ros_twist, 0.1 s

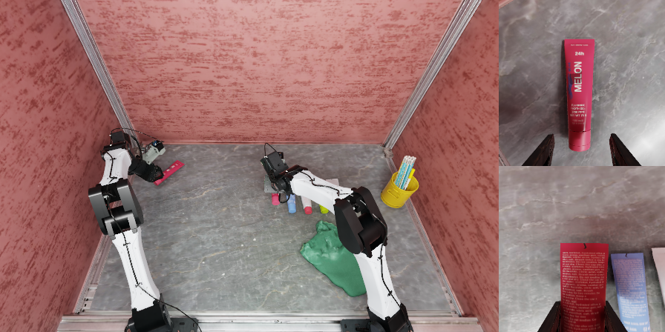R 484 -41 63, 54 2 -84, -1 -100 -3, 35. L 536 431 64, 39 -28 -87, -56 -83 2, 51. Camera -113 64 898, 64 0 -77, 0 -100 1

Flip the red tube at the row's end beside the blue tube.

right_twist: {linear: {x: -0.008, y: -0.001, z: -0.078}, angular: {x: -0.08, y: 0.15, z: 0.07}}
right_gripper: {position: 0.000}
left_twist: {linear: {x: 0.025, y: 0.001, z: -0.067}, angular: {x: 0.00, y: 0.00, z: 0.00}}
left_gripper: {position: 0.052}
